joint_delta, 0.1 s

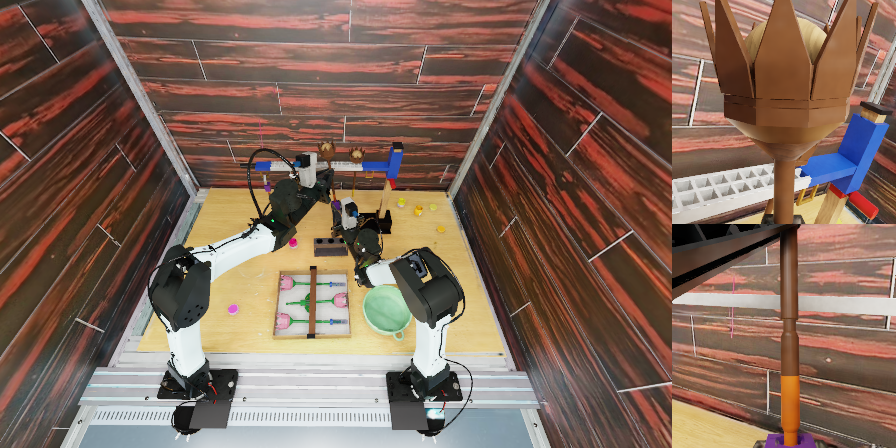R joints 28 111 50 75 2 -2, 463 -60 240, 87 43 23, 44 -90 3, 20. L joints -35 110 85 32 -1 -15, 492 -38 348, 82 -55 12, -57 -78 26, 7. Camera -112 -47 859, 63 -2 -78, 0 -100 2

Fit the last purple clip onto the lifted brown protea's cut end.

R502497512505507497480 L500500500500500500493
